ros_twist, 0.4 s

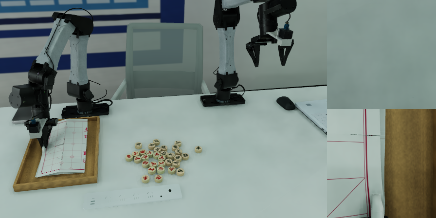R 246 -437 32, 43 -1 -90, -1 -100 1, 9. L 270 355 305, 47 0 -88, 2 -100 1, 94. Camera 1149 -146 701, -84 13 -52, 15 99 0

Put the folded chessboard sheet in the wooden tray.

right_twist: {linear: {x: -0.001, y: 0.000, z: 0.000}, angular: {x: 0.00, y: 0.00, z: -0.01}}
right_gripper: {position: 0.000}
left_twist: {linear: {x: 0.000, y: 0.000, z: 0.000}, angular: {x: 0.00, y: 0.00, z: 0.00}}
left_gripper: {position: 0.095}
